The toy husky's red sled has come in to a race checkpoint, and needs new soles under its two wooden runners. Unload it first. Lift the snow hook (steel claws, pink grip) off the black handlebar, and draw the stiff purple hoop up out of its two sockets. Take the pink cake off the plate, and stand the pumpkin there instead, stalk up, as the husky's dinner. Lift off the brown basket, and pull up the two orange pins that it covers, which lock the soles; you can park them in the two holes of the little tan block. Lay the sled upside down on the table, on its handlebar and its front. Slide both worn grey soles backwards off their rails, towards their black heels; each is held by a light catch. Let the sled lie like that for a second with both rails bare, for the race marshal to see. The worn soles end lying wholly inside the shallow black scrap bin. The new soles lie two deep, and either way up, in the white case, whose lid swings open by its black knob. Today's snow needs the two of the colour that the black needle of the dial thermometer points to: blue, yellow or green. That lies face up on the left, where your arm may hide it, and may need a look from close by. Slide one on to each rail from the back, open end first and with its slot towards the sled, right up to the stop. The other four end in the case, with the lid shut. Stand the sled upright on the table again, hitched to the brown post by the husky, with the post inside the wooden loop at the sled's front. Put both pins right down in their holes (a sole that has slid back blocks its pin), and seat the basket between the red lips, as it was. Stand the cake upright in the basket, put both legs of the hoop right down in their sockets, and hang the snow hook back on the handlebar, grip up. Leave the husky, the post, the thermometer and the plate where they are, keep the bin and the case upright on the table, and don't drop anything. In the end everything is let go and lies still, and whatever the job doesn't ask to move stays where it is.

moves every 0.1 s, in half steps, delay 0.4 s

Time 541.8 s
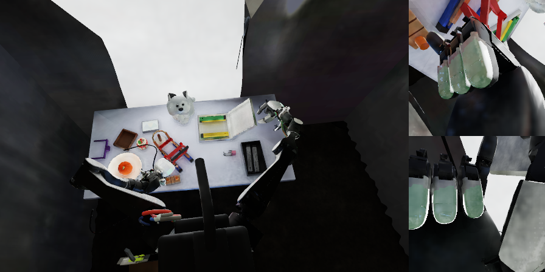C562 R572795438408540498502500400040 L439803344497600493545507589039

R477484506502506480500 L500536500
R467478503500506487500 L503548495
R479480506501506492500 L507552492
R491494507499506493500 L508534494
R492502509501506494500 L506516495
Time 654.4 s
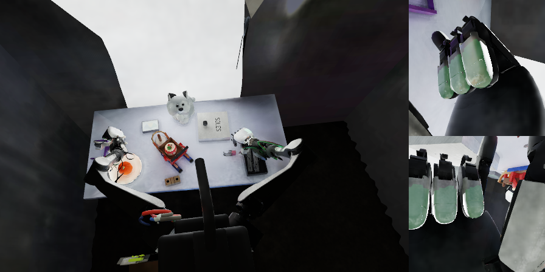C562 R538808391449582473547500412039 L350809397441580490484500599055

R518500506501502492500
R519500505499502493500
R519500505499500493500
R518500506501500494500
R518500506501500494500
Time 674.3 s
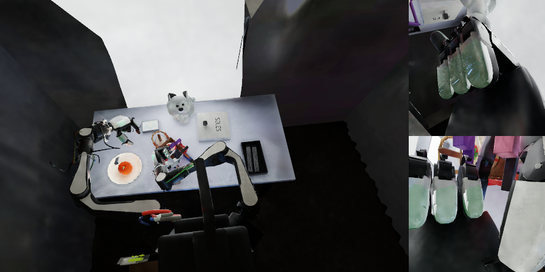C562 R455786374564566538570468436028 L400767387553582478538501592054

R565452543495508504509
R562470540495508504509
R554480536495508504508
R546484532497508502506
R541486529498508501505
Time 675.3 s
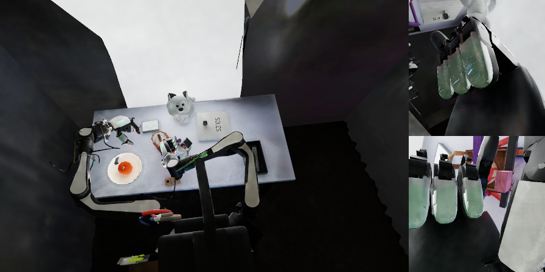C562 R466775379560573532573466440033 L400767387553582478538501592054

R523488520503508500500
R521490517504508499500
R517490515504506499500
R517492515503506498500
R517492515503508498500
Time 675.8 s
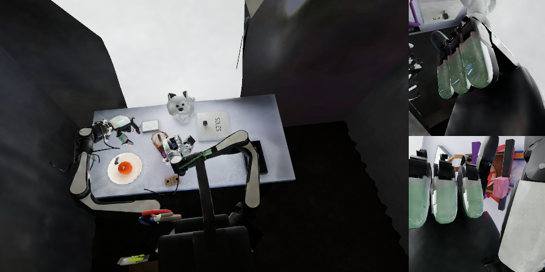C562 R469774381559575529573466441034 L400767387553582478538501592054

R517490515506508498500
R517490515506506498500
R517492515505506496500
R516492513503508498500
R517492515503508498500
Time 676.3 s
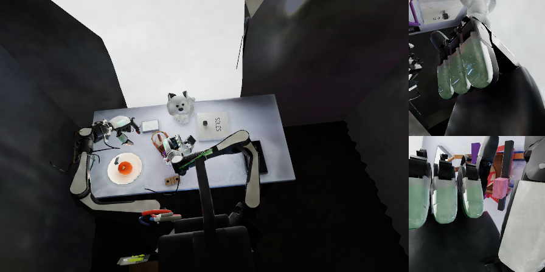C562 R470774381558576529573466441034 L400767387553582478538501592054

R517492515503508498500
R517492515504508499500
R516490513506506498500
R516492513505506496500
R517492515503508498500
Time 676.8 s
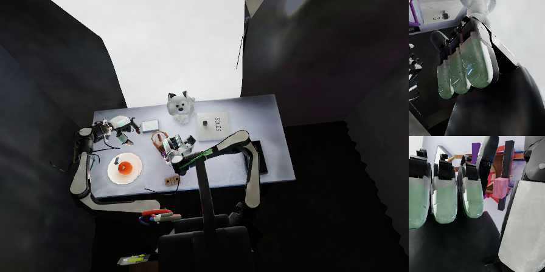C562 R470774381558576529573466441034 L400767387553582478538501592054

R517492515503508498500
R517492515503508498500
R515492516506506498500
R515490516506506498500
R517492515503508498500
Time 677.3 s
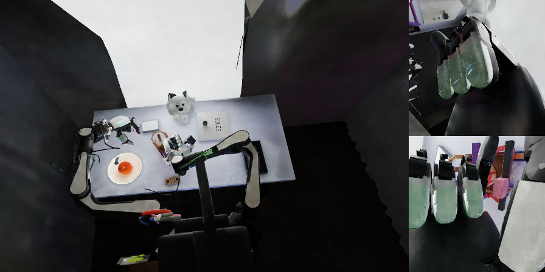C562 R470774381558576529573466441034 L400767387553582478538501592054

R517492515503508498500
R516492513503508498500
R516492513506506498500
R517492515506506498500
R517492515503508498500
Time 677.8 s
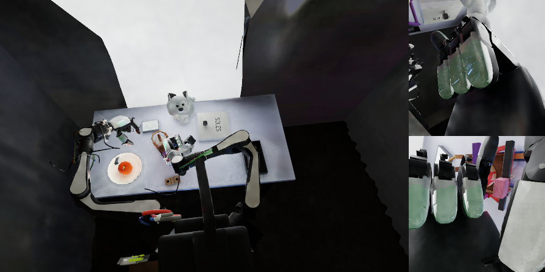C562 R470774381558576529573466441034 L400767387553582478538501592054

R517492515503508498500
R517492515503508498500
R517492515506508498500
R517492515506506498500
R516492513505506496500
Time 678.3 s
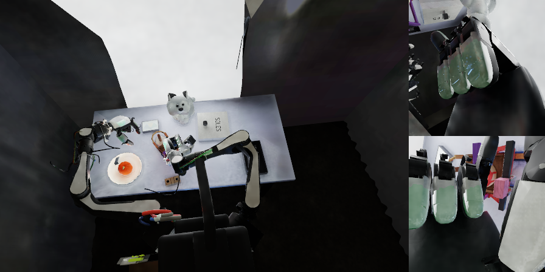C562 R470774381558576529573466441034 L400767387553582478538501592054

R516492513503508498500
R517492515503508498500
R517492515503508498500
R517492515503508498500
R516492513505506496500
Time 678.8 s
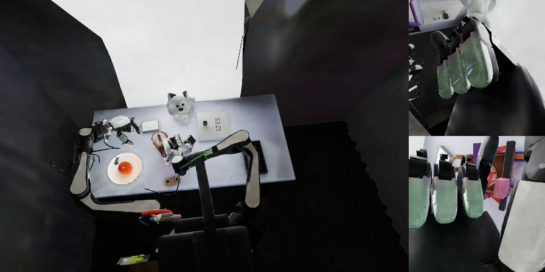C562 R470774381558576530574467441034 L400767387553582478538501592054

R517492515506506498500
R517492515504508499500
R517492515503508498500
R517492515503508498500
R516492513503508498500
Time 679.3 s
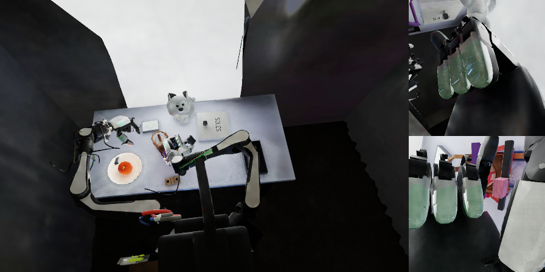C562 R470774381558576529573466441034 L400767387553582478538501592054

R516492513506506498500
R517492515506506498500
R517492515505508496500
R517492515503508498500
R516492513503508498500
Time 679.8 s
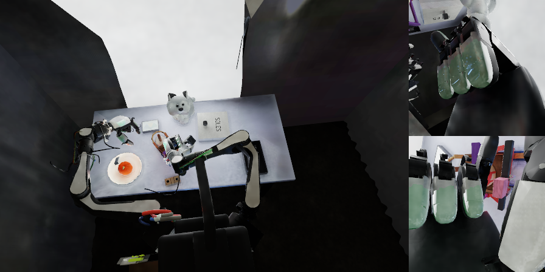C562 R470774381558576529573466441034 L400767387553582478538501592054

R516492513503506498500
R517492515503506498500
R517492515504508499500
R517492515506508498500
R517492515505508496500
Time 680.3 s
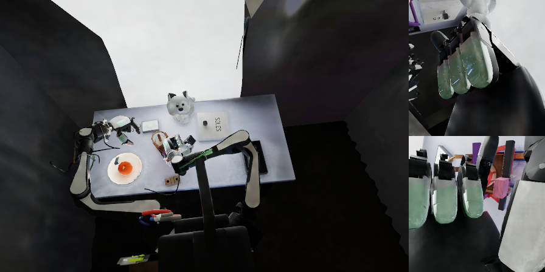C562 R470774381558576529574466441034 L400767387553582478538501592054

R517492515505508496500
R517492515503506498500
R516492513503506498500
R517492515503508498500
R517492515506508498500
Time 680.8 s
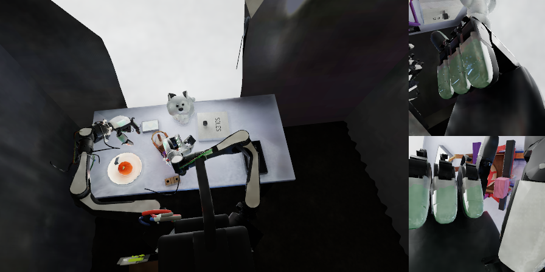C562 R469774381558576529574466441034 L400767387553582478538501592054

R517492515506508498500
R517492515503506498500
R517492515503508498500
R518492514503508498500
R517492515505508496500
R516492513506506498500
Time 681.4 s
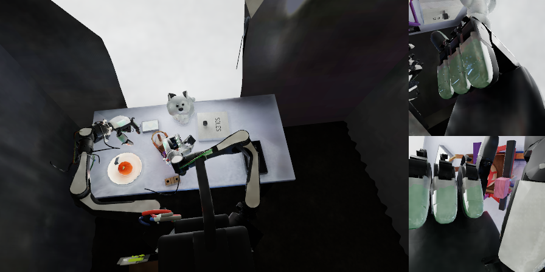C562 R469774381558576530574466441034 L400767387553582478538501592054

R516492513504506499500
R517492515503508498500
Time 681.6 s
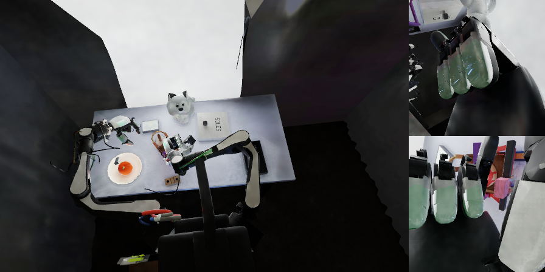C562 R469774381558576530574467441034 L400767387553582478538501592054

done
